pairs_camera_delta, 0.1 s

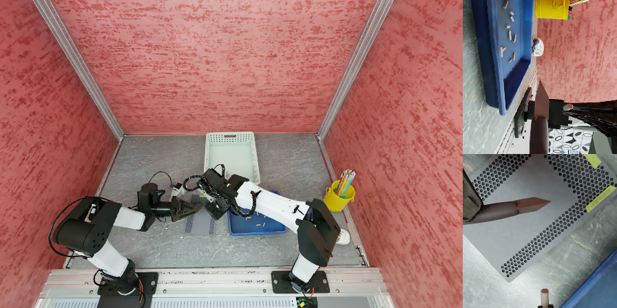R -58 212 814, -25 46 85, 68 -55 49, 3. L -143 221 839, 99 6 13, 14 -65 -75, 10. Camera 888, 0 -64 -77

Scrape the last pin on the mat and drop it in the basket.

R: position x=-5 y=+6 z=+7 rotation rx=+0.2 ry=-1.9 rz=-3.2 grip=-3 | L: position x=+10 y=+7 z=-7 rotation rx=-0.5 ry=+1.7 rz=+1.8 grip=-10
